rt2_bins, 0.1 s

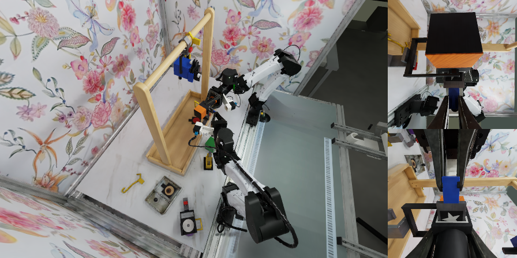R 252 -38 257, 32 95 -3, 4 2 100, 46. L 191 5 258, 45 -89 0, 2 1 100, 15. Camera 92 508 883, 22 -52 -83, -92 -38 -1

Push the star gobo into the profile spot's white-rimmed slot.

0 128 128 128 128 128 128 167 128 128 128 128 128 128 255
